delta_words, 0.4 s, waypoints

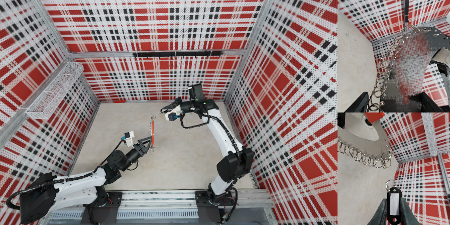R -23 546 473, -90 40 19, -27 -83 48, 21. L -107 651 353, 71 -7 70, 17 -95 -26, 71. Camera 894, -1 77 64, 100 2 0

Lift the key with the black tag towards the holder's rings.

R left 6 down 7 near 1 tipaway 0 close 17 L up 1 tipaway 0 close 32
